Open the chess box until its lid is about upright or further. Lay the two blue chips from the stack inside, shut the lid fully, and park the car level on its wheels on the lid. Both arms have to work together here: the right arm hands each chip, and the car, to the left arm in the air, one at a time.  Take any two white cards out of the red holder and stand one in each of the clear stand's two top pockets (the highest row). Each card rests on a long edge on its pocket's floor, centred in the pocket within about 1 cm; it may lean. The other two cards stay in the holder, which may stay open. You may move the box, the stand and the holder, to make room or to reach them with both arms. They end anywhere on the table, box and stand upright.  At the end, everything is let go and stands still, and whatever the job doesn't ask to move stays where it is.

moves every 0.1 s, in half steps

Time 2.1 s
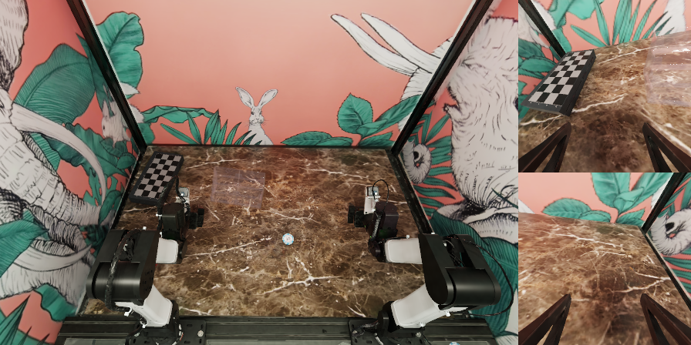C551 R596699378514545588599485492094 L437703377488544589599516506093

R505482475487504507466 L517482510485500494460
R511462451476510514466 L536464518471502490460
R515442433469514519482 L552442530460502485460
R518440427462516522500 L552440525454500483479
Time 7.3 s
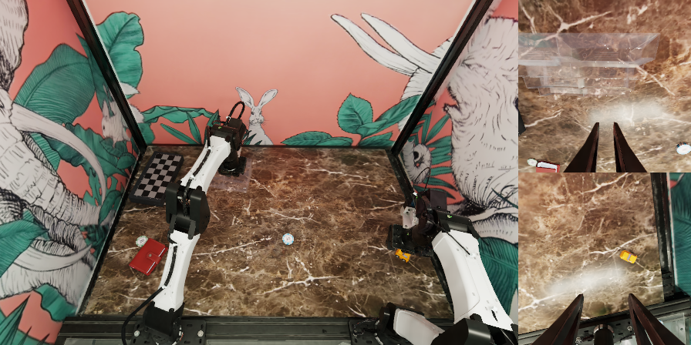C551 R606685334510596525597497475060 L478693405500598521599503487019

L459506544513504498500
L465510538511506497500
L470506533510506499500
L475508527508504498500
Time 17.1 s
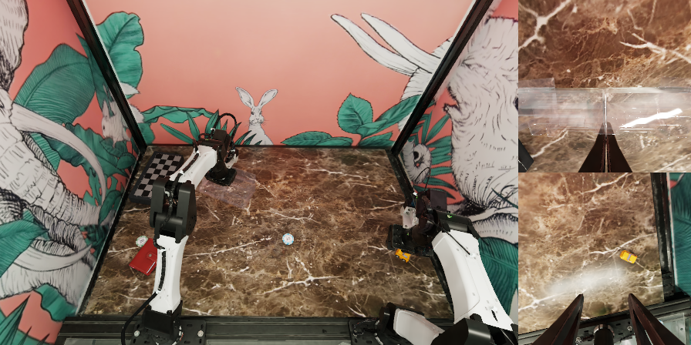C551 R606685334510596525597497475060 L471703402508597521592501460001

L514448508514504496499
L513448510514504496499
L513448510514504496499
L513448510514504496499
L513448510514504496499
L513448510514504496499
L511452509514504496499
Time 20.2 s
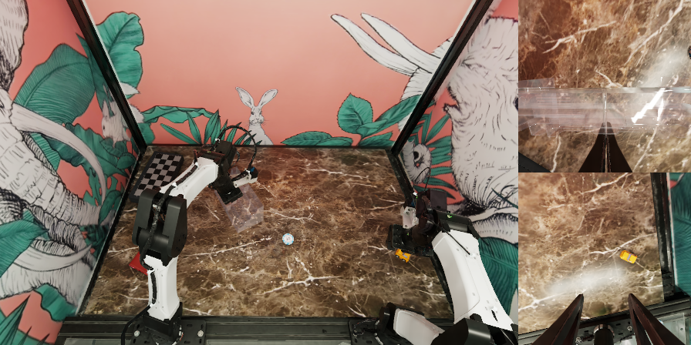C551 R606685334510596525597497475060 L483697380524596516549502413001

L531502428498562499499
L527504423497562498499
L526506418496560500499
L525508415493560501499
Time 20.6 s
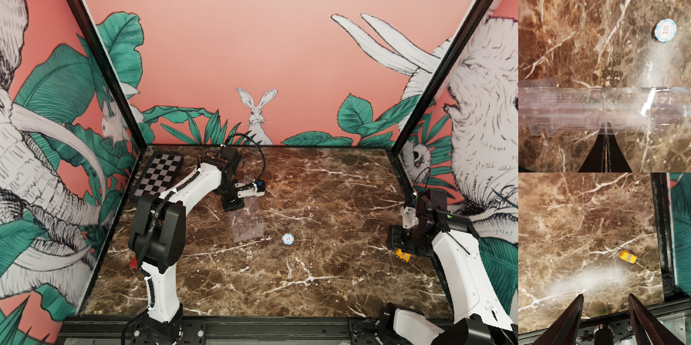C551 R606685334510596525597497475060 L487696372528595511525504403001

L526508414493560501499
L524508413491560500499
L521508411490560501499
L520508412490560501499
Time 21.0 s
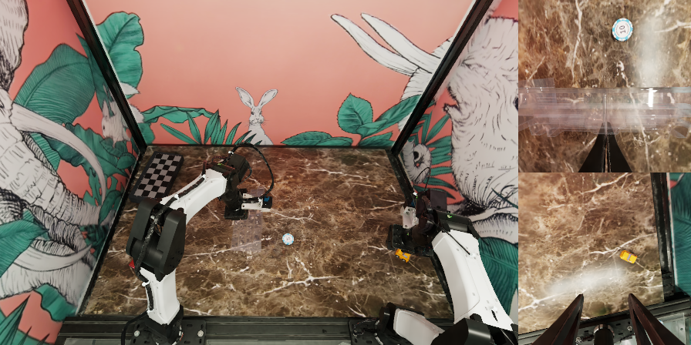C551 R606685334510596525597497475060 L493696361530595503493506400001

L519508410490560501499
L517510409488560500499
L514510407487560502499
L514510407487558502499
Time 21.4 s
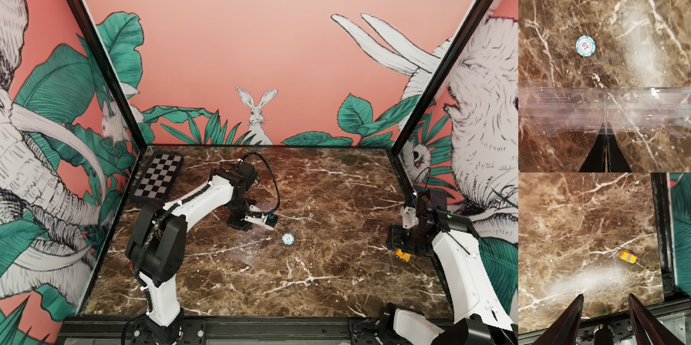C551 R606685334510596525597497475060 L497697351529596495464507407001

L514510407487558502499
L512508406486558504499
L509508406486558504499
L507508405488558505499
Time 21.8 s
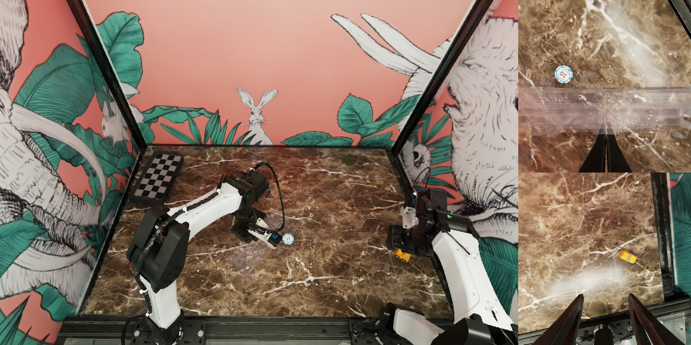C551 R606685334510596525597497475060 L502697341526596488439507421001

L506510404487558507499
L506508404487558507499
L502510407486556508499
L498510409486556508499
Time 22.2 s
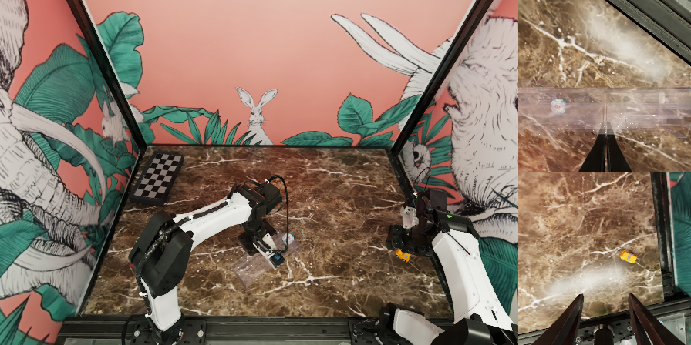C551 R606685334510596525597497475060 L507698330522596482418508443001

L494510414487552511499
L487508430487540511499
L481518444487528511499
L475526454488520514499
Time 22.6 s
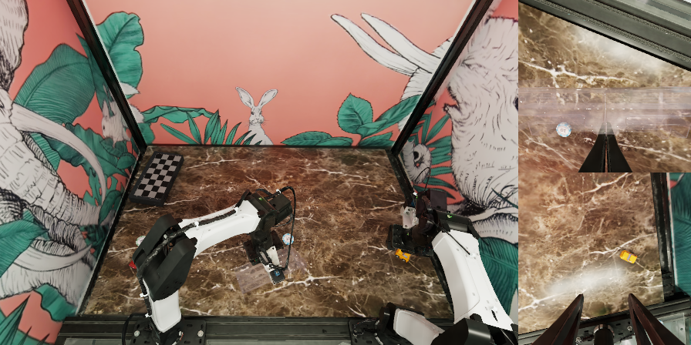C551 R606685334510596525597497475060 L509698322518596477409508460001

L475524463488514514499
L479526472489510512499
L481528478490506510499
L478534478490504510499
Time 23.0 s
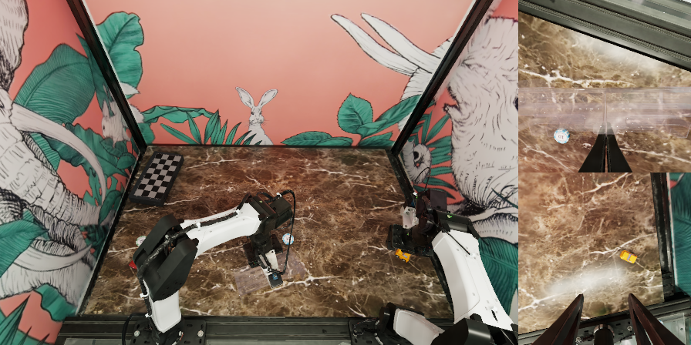C551 R606685334510596525597497475060 L509700321517596476407508464001

L478536478489502512499
L480536479489502512499
L482534483489502512499
L480534482489502512499
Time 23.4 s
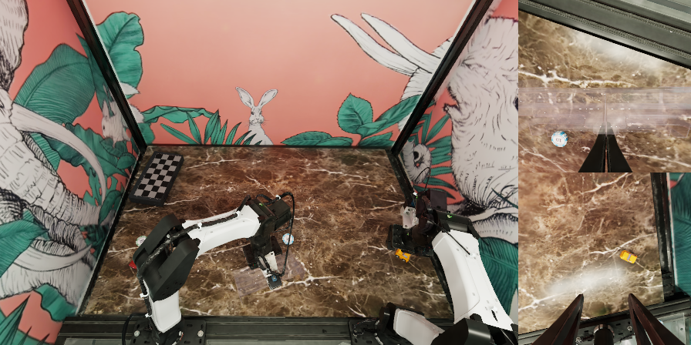C551 R606685334510596525597497475060 L509702321518596477407509464001

L479530481489502512499
L478528478488502514499
L478526478488502514499
L478524478488502514499
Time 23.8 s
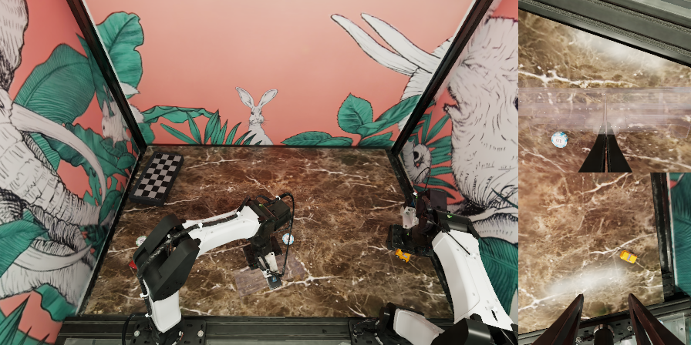C551 R606685334509596525597497475060 L509703321518596477407509464001

L478524478487502515499
L476524477487500515499
L476524477487500515499
L476524477487500515499
L476524477487502515499
L476524477487502515499
L478520478488502514499
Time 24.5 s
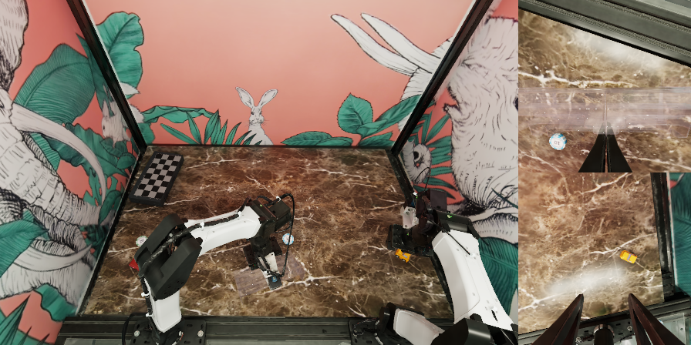C551 R606685334509596525597497475060 L509704321517596477407508464001

L478516478489502512499
L477516480489500512499
L477516480489500512499
L478516478489502512499
L478516478489502512499
L478516478489502512499
L478516478489500512499
L477516480489500512499
L480516482489502512499
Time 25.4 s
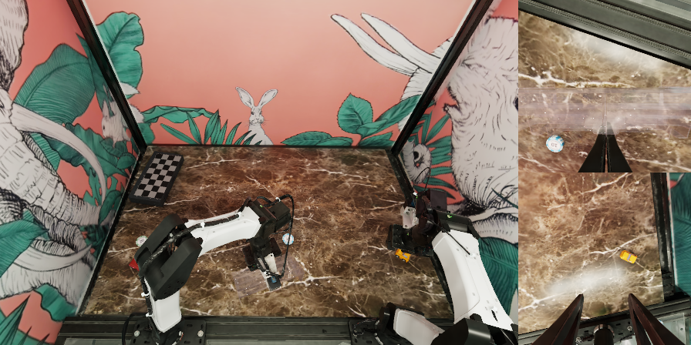C551 R606685334509596525597497475060 L508704320516596476407507464002

L484512484491502511499
L484512484491500511499
L485512487491500511499
L485512487492500509499
L485512487492500509499
L485512487492500509499
L485512487492500509499
L485512487492500509499
L485512487492500509499
L488510489493500508499
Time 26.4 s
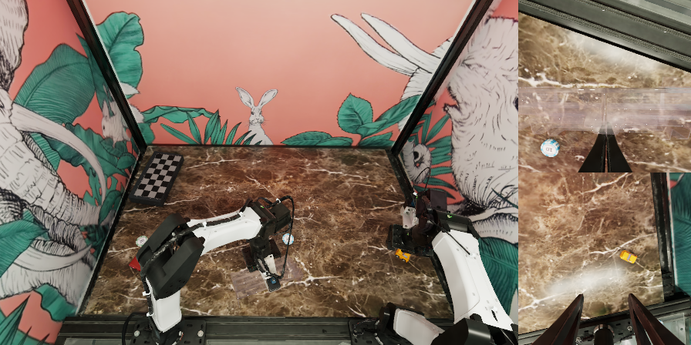C551 R606685334509596525597497475060 L507705319514596474407504464001

L491506492495500504499
L492504493495500504499
L492504493495500504499
L492504493495500504499
L492504493495500504499
L492504493495500504499
L492504493495500504499
L492504493
L492504493
L492504493
L492504493
L498500496499500502531
L501496498500500500531
L503496502501500498521
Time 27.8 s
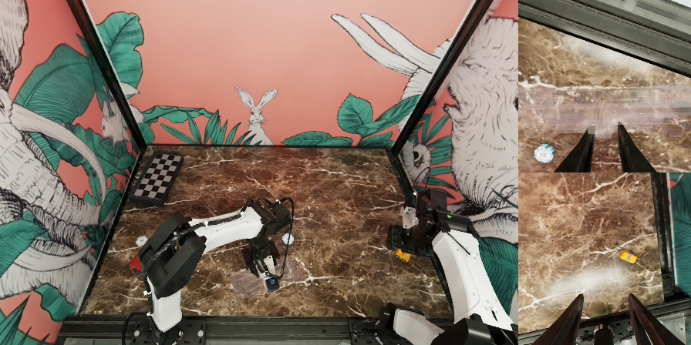C551 R606685334509596525597497475060 L506705318512595471406501465030

L510494510505498496500
L508472518506498494500
L505450524506498494500
L505430532506492494494
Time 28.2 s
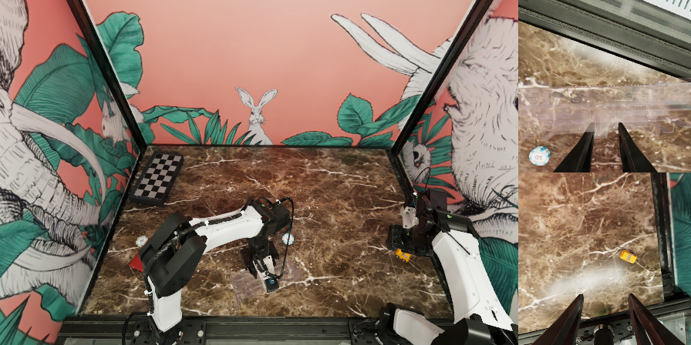C551 R606685334509596525597497475060 L505703317509595469407497465030

L508416543510486490494
L502414549510470490488
L496416548509458492488
L492414551512448491488
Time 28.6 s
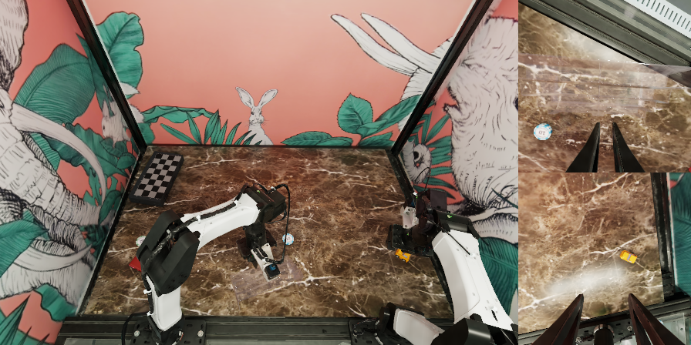C551 R606685334509596525597497475060 L503696322510594469412494453015

L494410552513442489491
L491414557514440487492
L487420559514438487495
L484432560515438486500
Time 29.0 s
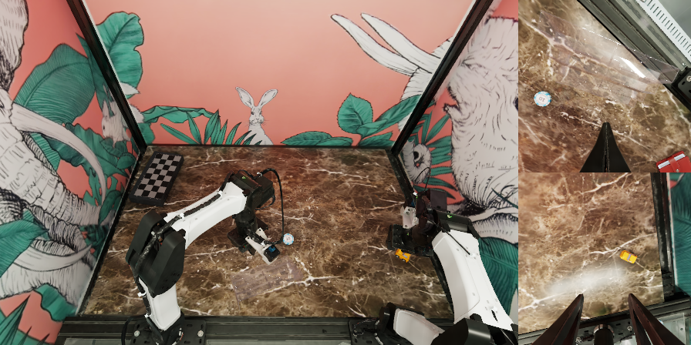C551 R606685334509596525597497475060 L498688329516595472429492430000

L485438558516440484500
L484444560517440482500
L483448562517440482500
L479454566518438480500
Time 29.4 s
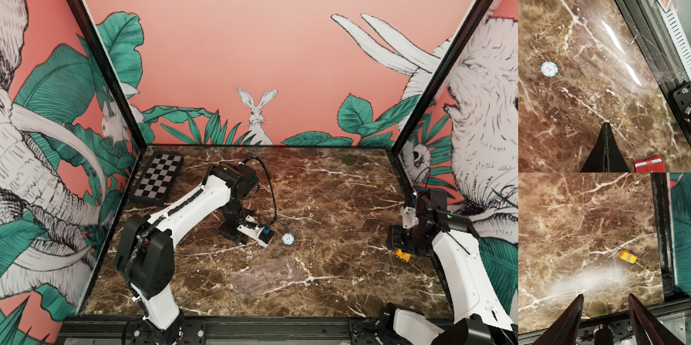C551 R606685334509596525597497475060 L492684335524595478452492413000

L478460568520440481500
L476462571521440482500
L478460575524440482500
L476458579524440482500
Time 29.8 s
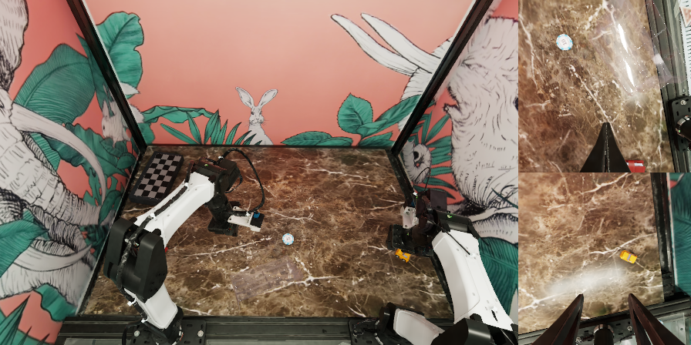C551 R606685334509596525597497475060 L484684341530594485479491403000

L475458580526440483500
L474456582526440483500
L474458582525440484500
L473458581527440485500
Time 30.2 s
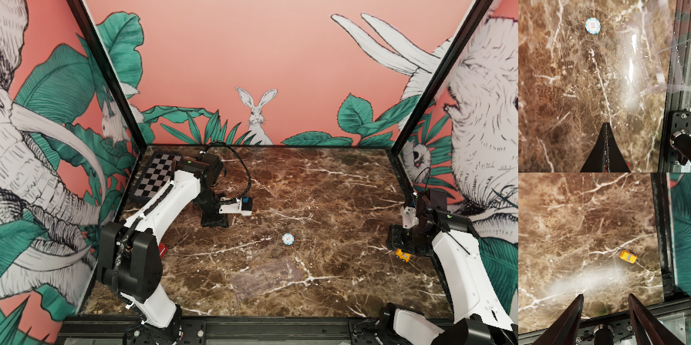C551 R606685334509596525597497475060 L478683347534594493504491400000

L470458582527440485500
L466456580528440486500
L465456582528440486500
L455458587532440488500
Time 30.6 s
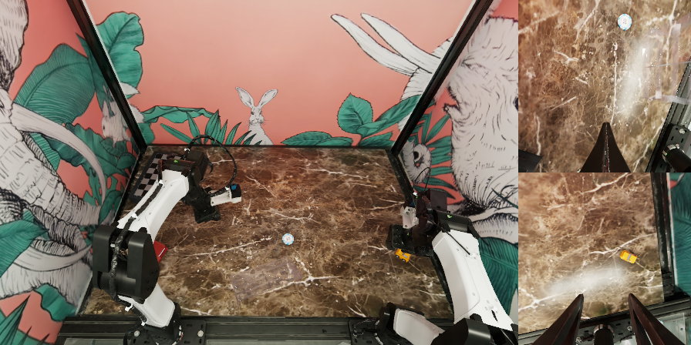C551 R606685334509596525597497475060 L471683353536593503532490406000

L445460593536440488500
L434462596540440490500
L430462600541442493500
L451456587541456496500
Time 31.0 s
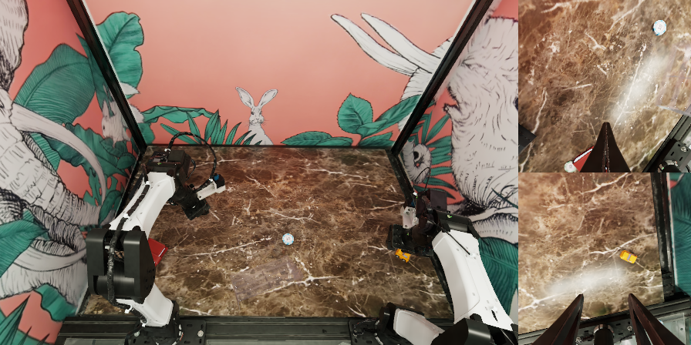C551 R606685334509596525597497475060 L460685361535593515560491421000

L446456587542458499500
L436462588542454499500
L440458581541460500500
L433456586542456503500
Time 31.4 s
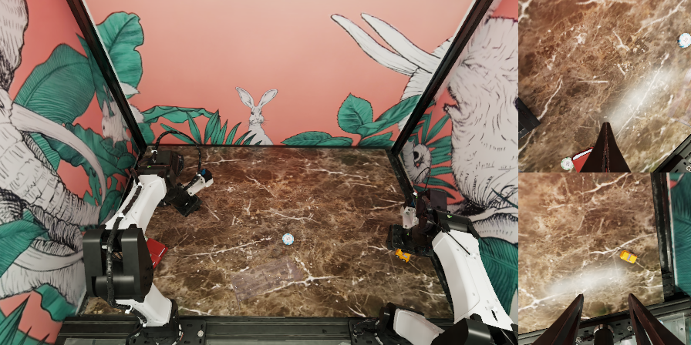C551 R606685334509596525597497475060 L452687366532591524574492433000

L428456590544454504500
L437454584541460505500
L427456585540456507500
L423456592540452507500
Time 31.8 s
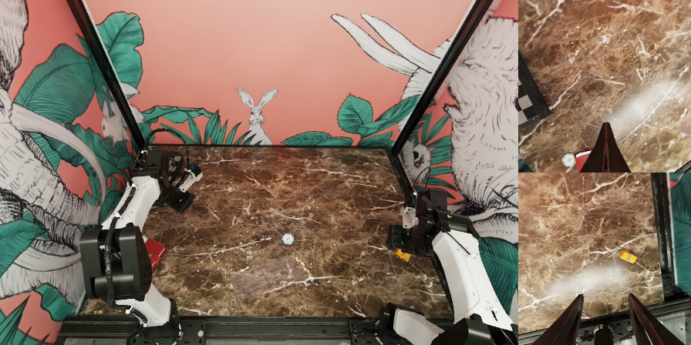C551 R606685334509596525597497475060 L445687371527590534585495447000

L432458583537460507500
L423464587537456507500
L418468589537452507500
L426464582535458508500
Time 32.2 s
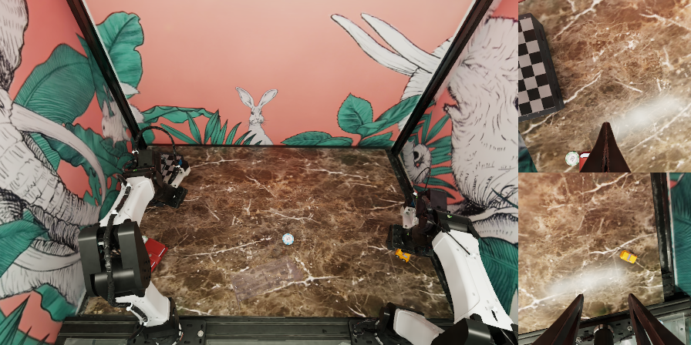C551 R606685334509596525597497475060 L436689376520589541593496464000

L418462584536454509500
L412458590539450508500
L422454585538458510500
L414454587538454510500
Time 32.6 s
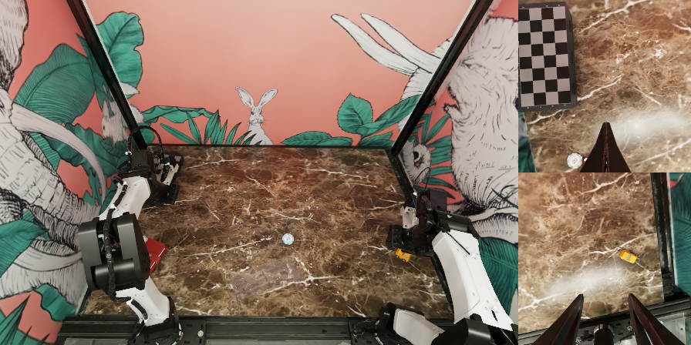C551 R606685334509596525597497475060 L428692381511588545598497482000

L407452592540450511500
L417446586540456511500
L408442593541452512500
L402434601543448513500
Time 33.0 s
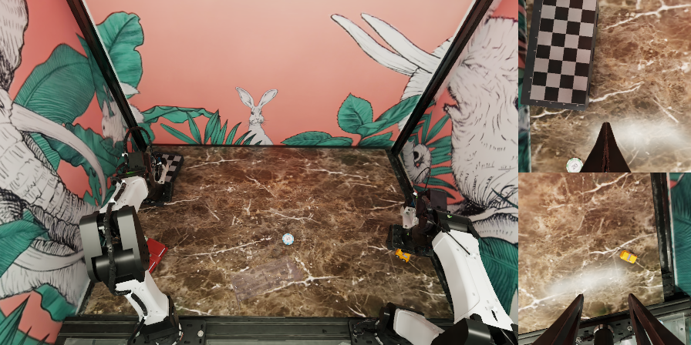C551 R606685334509596525597497475060 L421696384504588546600496498000

L415428594542458515500
L430426580541468514500
L425430579541466514500
L408436593542456515500
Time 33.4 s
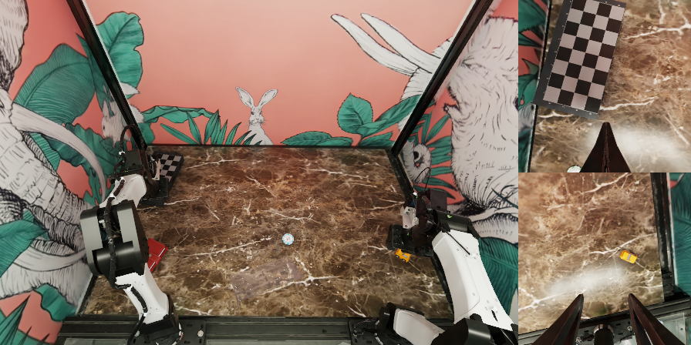C551 R606685334509596525597497475060 L415697389497587549599497512000

L408438593541458516500
L401442594539460517500
L398440596540462518500
L388440604539462520500
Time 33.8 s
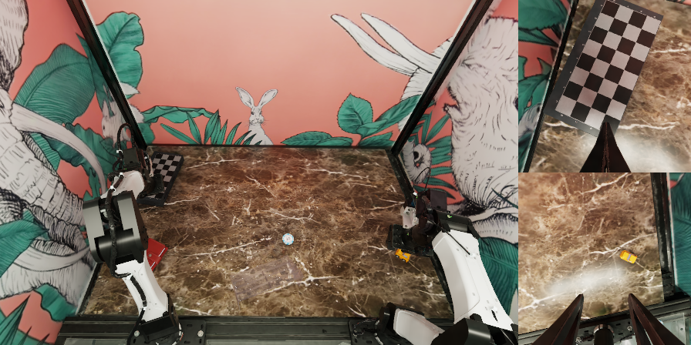C551 R606685334509596525597497475060 L406701395488587548596497528000

L402438592538468519500
L404440588537468521500
L401442589537468521500
L395446597537466521500
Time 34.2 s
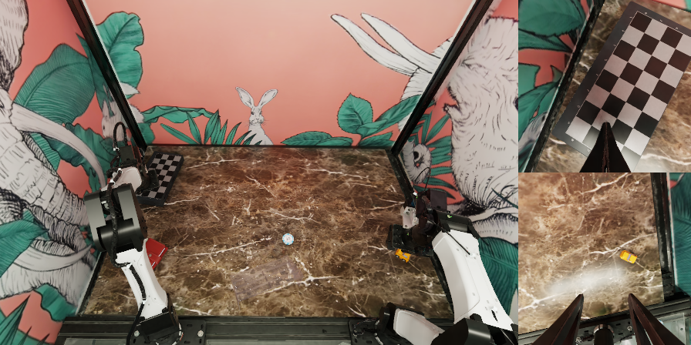C551 R606685334509596525597497475060 L396706403480586547592499540000

L403444586537470521500
L410442578535472520500
L418442571533474519500
L421444570531474518500
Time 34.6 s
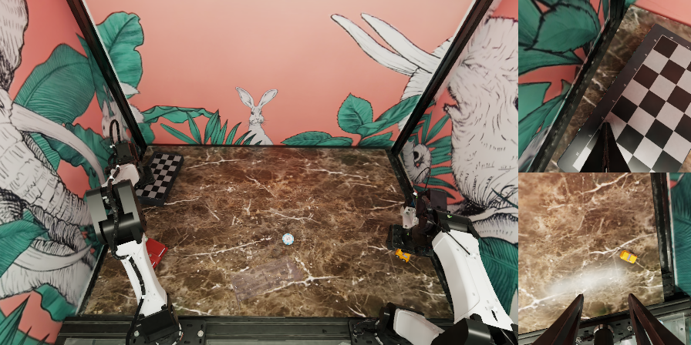C551 R606685334509596525597497475060 L388708410474584548588500548000

L427448560529476518500
L432452551527478517500
L438454545525480516500
L439456543523482516500
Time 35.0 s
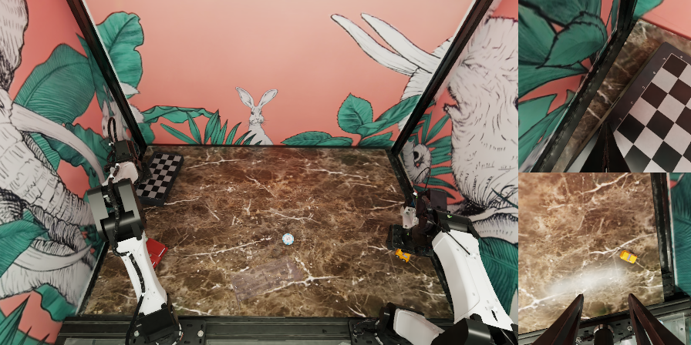C551 R606685334509596525597497475060 L385708413471582549586499552000

L441460540523482516500
L442462538522482515500
L445464536519482515500
L447464532519484515500
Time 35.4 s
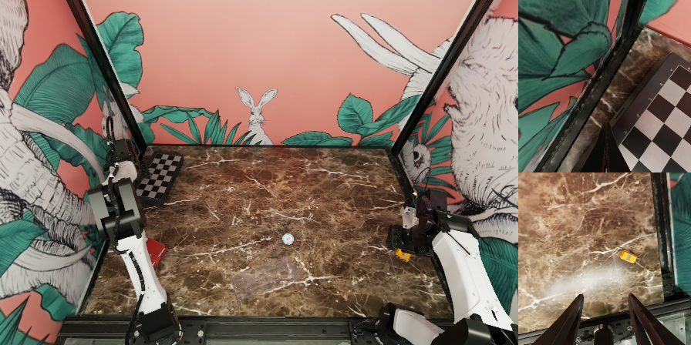C551 R606685334509596525597497475060 L381709415468581549584500555000

L455462527518486513500
L462456527518488513500
L467450530520490514500
L472450530521490512500
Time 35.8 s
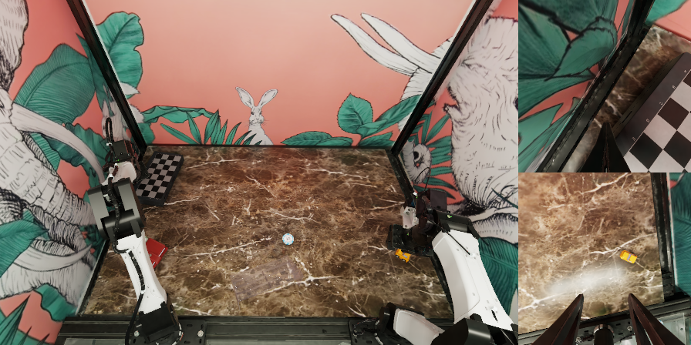C551 R606685334509596525597497475060 L380710415467581548583501556000

L472448530521490512500
L472448530521490512500
L472448530520492514500
L472448530520492514500
L472448530520492514500
L472448530520492514500
L472448530520492514500
L472448530520492514500
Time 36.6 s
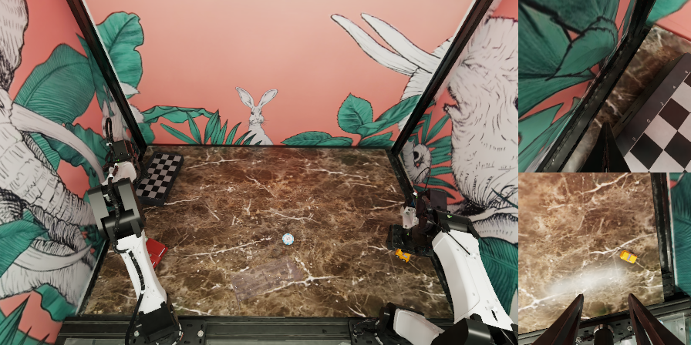C551 R606685334509596525597497475060 L380710415466581548582501557000

L473450531521492512500
L475450532519494511500
L479454529520496509500
L483460527518496508500
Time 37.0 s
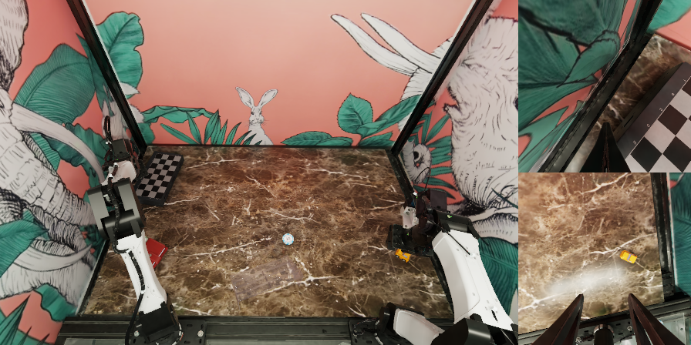C551 R606685334509596525597497475060 L378708416464579549581501558000

L485466522514498508500
L485466522514498508500
L486468520514498508500
L486468520515498506500
L486468520515498506500
L488468521515498506500
L488468521515498506500
L488468521513498505500
L488468521512498507500
L488468521512498507500
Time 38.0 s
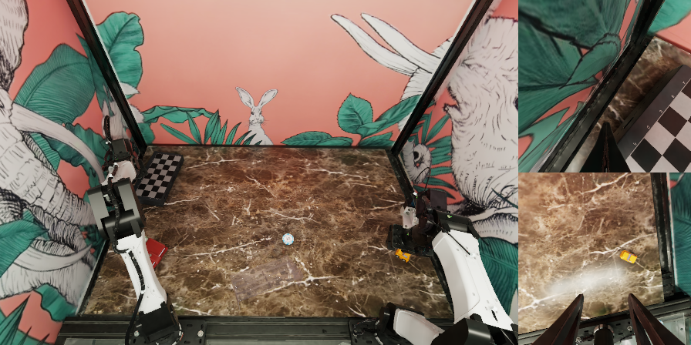C551 R606685334509596525597497475060 L378708416463579549581501559000

L488468521512500507500
L489470519513500505500
L489472519513500505500
L489472519513500505500
L489470519513500505500
L489470519513500505500
L489472519513500505500
L489470519513500505500
L489472519513500505500
L489470519513500505500
L489470519513500505500
L492490523513500505500
L493510528513500505500
L505522528513506505500
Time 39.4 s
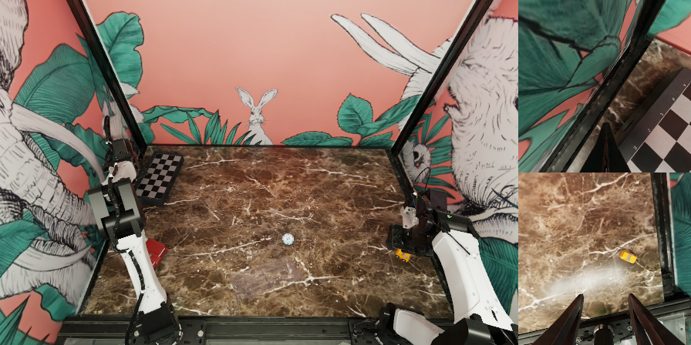C551 R606685334509596525597497475060 L377709417462578550581501559000

L517532526511512504500
L538516519511524504500
L558504515510536503500
L582504505506548501500
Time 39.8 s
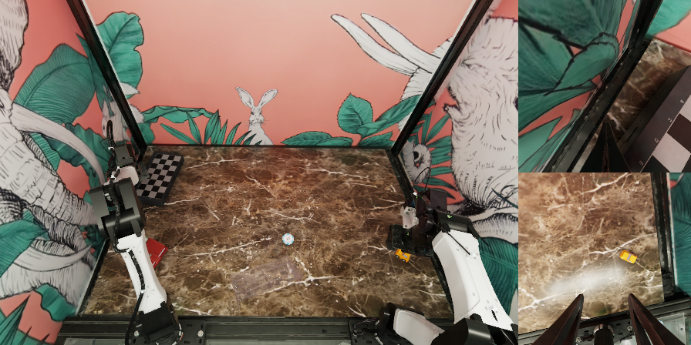C551 R606685334509596525597497475060 L377712418461574554582502557000

L601506500502558497500
L612510497498562495500
L618512495497562494500
L621512490495556493500
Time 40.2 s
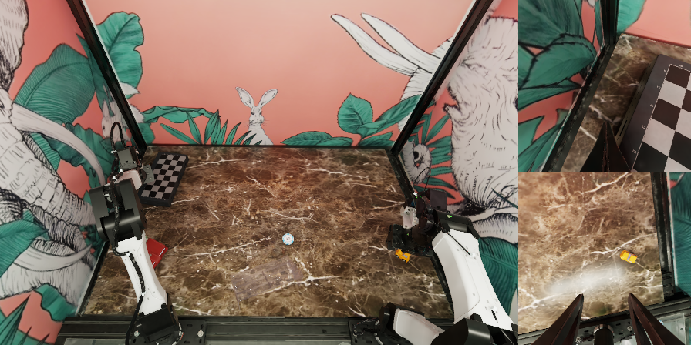C551 R606685334509596525597497475060 L385711418471572563592503540000

L622516487495548493500
L622518484493544492500
L621520481493540492500
L598522482494532490500
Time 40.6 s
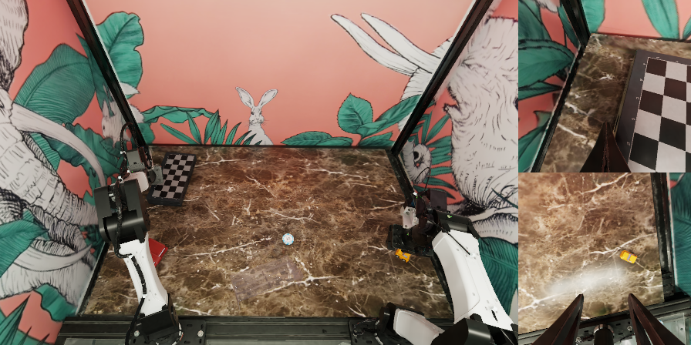C551 R606685334509596525597497475060 L398710418481572567597503524000

L591522478492530491500
L583522478492528491500
L583522476492526491500
L575520478492524491500
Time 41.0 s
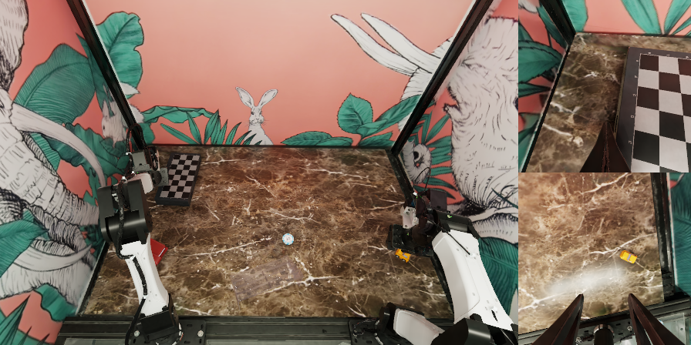C551 R606685334509596525597497475060 L404710417486572568598503517000

L572520479493522492500
L566516480493522492500
L561510482494520494500
L555498488498520495500
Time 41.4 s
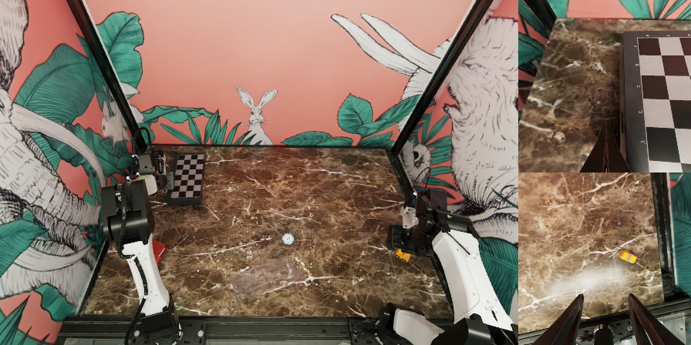C551 R606685334509596525597497475060 L409714415491575565599501513000

L550490494502518497500
L543482497506516497500
L540476502508514498500
L534470505510514499500
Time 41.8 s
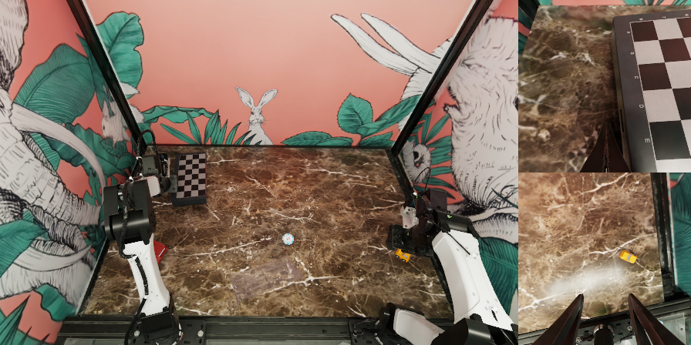C551 R606685334509596525597497475060 L413717413494578563600500509000

L528466507510512499500
L524466507510510499500
L524466507510510499500
L524466507510510499500
L524466507510510499500
L524468507510510499500
L524466507510510499500
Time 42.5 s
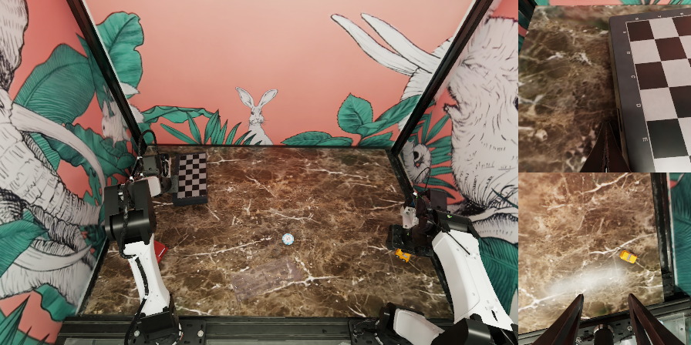C551 R606685334509596525597497475060 L414717413495578563600500508000

L520468509510510499500
L513468510512508500500
L511468509512506500500
L510468510512506500500
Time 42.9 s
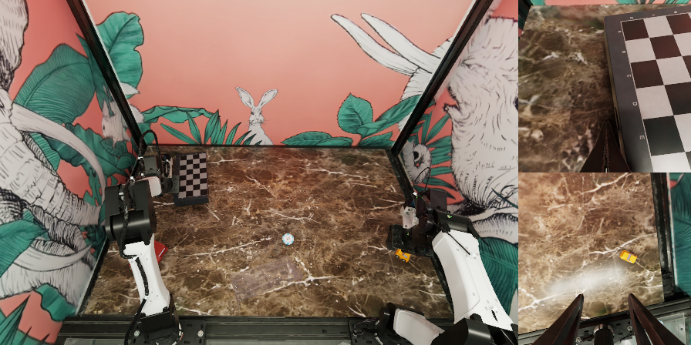C551 R606685334509596525597497475060 L416717412496578563600500506000

L510468510512506500500
L509468512512506500500
L509466512511506501500
L509468512512506500500
L509466512512506500500
L509466512512506500500
L509468512511506501500
L488430493516518500500
L469394473523530499500
L472388456529542498540
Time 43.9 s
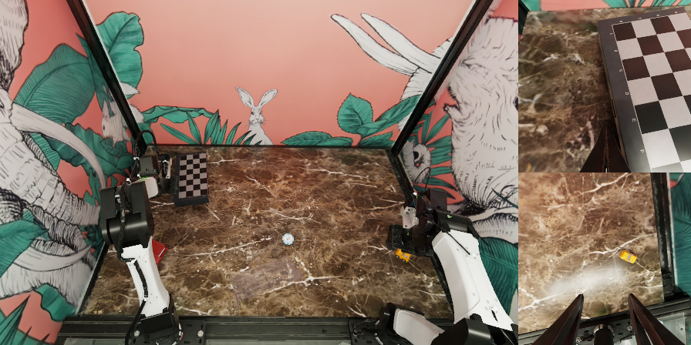C551 R606685334509596525597497475060 L414712409502576565600498499009

L475394451535546499540
L506432448537554500540
L534464448534560501531
L543472453537562503522
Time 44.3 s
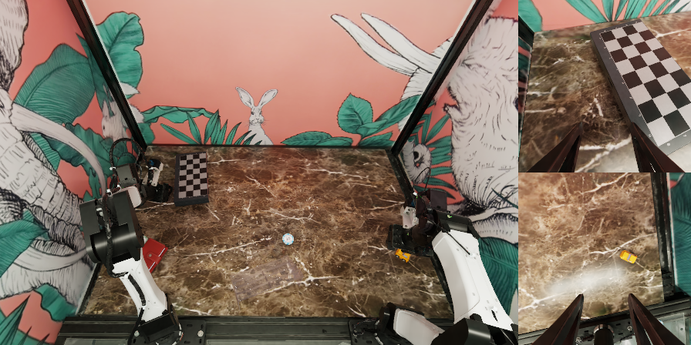C551 R606685334509596525597497475060 L412707399516571569598496481062

L538462457542560503507
L532450460548558504500
L531448462548556504500
L524450477541544505500
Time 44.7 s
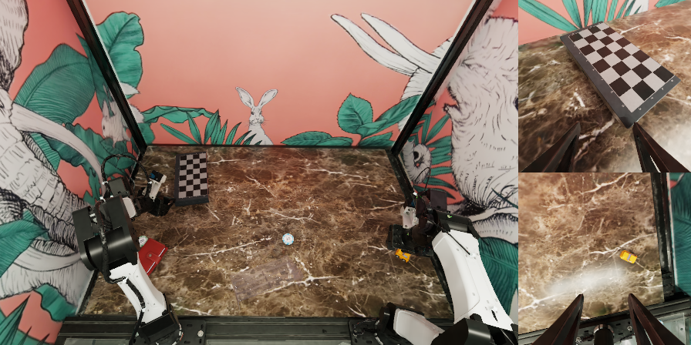C551 R606685334509596525597497475060 L417708390536562570590496457069

L525460484538538506500
L526468487535534504500
L522476485530530503500
L516480495526520503500
